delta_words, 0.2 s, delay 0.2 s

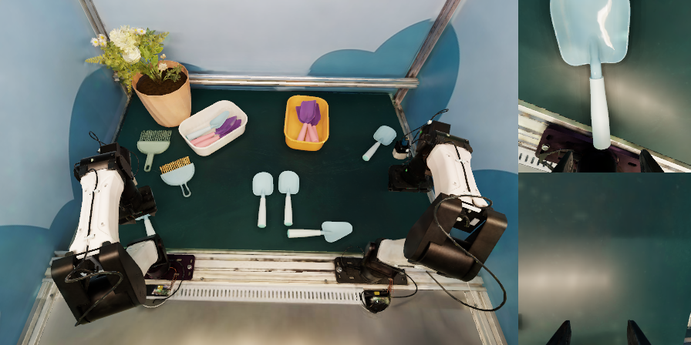R 429 702 400, 6 99 14, 100 -6 -3, 43. L -317 719 311, -1 100 -1, 90 2 44, 48. Camera 820, 1 84 54, 100 -2 0

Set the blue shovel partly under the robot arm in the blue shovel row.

R right 0 tipaway 0 open 1 L left 4 down 33 near 23 ccw 4 tipright 1 open 1
